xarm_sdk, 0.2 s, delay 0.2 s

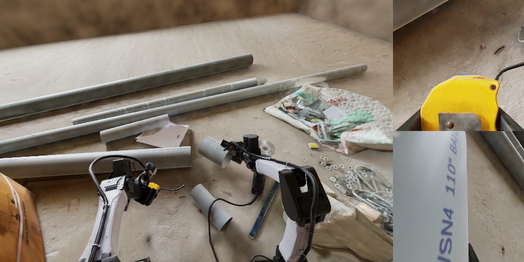R 505 -147 117, 75 33 -57, 65 -53 55, 12. L 281 252 153, 37 -22 -90, -50 -86 0, 70. Camera -65 41 861, 70 -1 -72, -6 -100 -4
right.set_servo_cartesian([505.0, -147.4, 117.1, 136.0, -38.0, 81.4])
right.set_gripper_position(108)
left.set_servo_cartesian([281.4, 252.0, 153.1, 179.8, -25.6, -30.0])
left.set_gripper_position(645)

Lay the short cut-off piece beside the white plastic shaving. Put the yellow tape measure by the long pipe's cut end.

right.set_servo_cartesian([456.9, -162.3, 116.9, 135.7, -37.6, 72.1])
right.set_gripper_position(0)
left.set_servo_cartesian([309.8, 213.9, 170.5, 180.1, -26.6, -24.9])
left.set_gripper_position(265)
